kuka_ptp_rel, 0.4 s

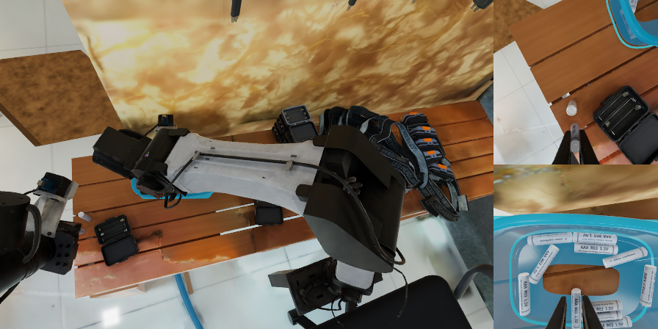R joints 49 117 82 -46 18 60, 310 -32 33, 33 -8 -94, -22 -97 1, 17. L joints -29 72 34 -22 2 2, 248 163 56, 42 -27 -87, -54 -84 0, 9. Camera 89 -30 615, 32 -26 -91, -32 -93 16

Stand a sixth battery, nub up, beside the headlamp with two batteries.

R: PTP_REL {A1 -0.03, A2 0.92, A3 -1.23, A4 2.14, A5 -0.01, A6 -0.04}
R: GRIP(16.3)
L: PTP_REL {A1 -0.05, A2 1.47, A3 -1.94, A4 3.29, A5 -0.02, A6 -0.04}
L: GRIP(4.7)
